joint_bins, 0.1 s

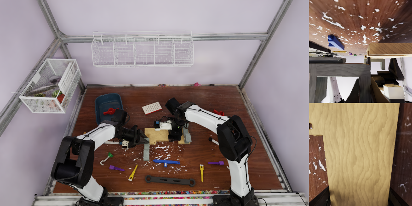R joints 35 120 92 -53 -13 -54, 337 -29 47, 0 26 -97, 100 -1 0, 77. L joints -14 93 51 -29 52 -113, 273 100 94, -1 -82 -57, 100 0 0, 14. Camera -121 63 886, 63 -1 -78, -1 -100 0

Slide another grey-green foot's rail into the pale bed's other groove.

128 128 128 128 128 128 183 127 131 130 130 127 127 0
